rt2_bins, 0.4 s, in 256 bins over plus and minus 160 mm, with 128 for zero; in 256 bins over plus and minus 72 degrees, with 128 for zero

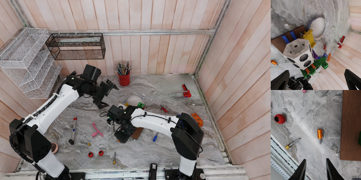R 177 7 86, -7 21 -98, 78 -60 -18, 34. L 357 63 227, 28 -55 -79, 58 -56 60, 99. Camera -115 -55 858, 63 -1 -77, -3 -100 -1

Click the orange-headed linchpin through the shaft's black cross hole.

0 142 148 113 121 127 133 173 93 163 149 158 98 79 19
